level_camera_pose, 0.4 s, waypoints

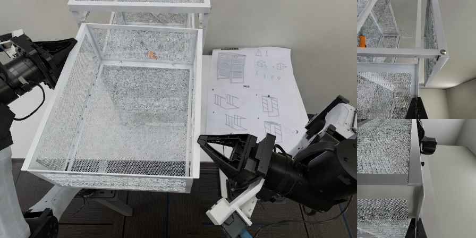R 49 319 140, -91 -4 41, 2 -100 -5, 4. L -221 318 362, 60 5 80, 3 -100 4, 3. Camera 828, 1 87 50, 100 -2 0
R512580285409496541502400495004 L445579340560505580503400504003

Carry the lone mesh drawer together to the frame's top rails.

R512580287409497541501400495000 L445581342561506579503400506000
